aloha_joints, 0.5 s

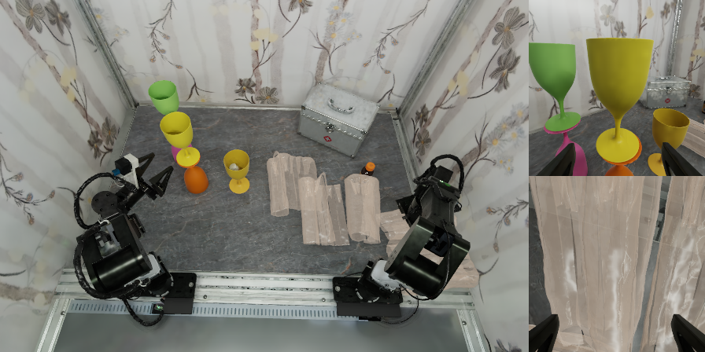R joints -33 75 48 -53 9 42, 184 -453 85, 3 -22 -98, -97 -25 2, 93. L joints 34 73 11 81 68 -19, 286 308 237, 80 -59 11, -59 -81 2, 74. Camera -190 9 951, 53 0 -85, 2 -100 1
[0.589, 1.275, 0.189, 1.420, 1.184, -0.325, 0.79, -0.572, 1.313, 0.842, -0.919, 0.162, 0.733, 1.00]

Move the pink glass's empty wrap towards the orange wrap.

[0.589, 1.275, 0.189, 1.420, 1.184, -0.325, 0.79, -0.558, 1.363, 0.821, -0.838, 0.159, 0.756, 1.00]
